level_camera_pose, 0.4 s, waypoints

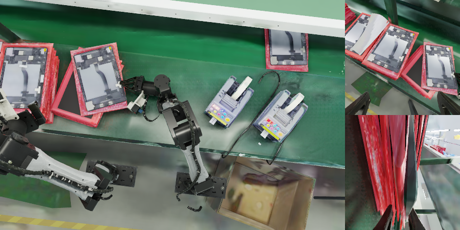R -203 1145 323, -98 6 17, -5 -100 8, 24. L -451 835 155, -27 71 66, 92 0 39, 93. Camera 1219, 0 99 17, 100 0 0
R449786331402506517495400508024 L387709289473571566592500539093

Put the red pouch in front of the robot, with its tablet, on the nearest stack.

R448782332402506519496401509000 L387709289473571565592500538093
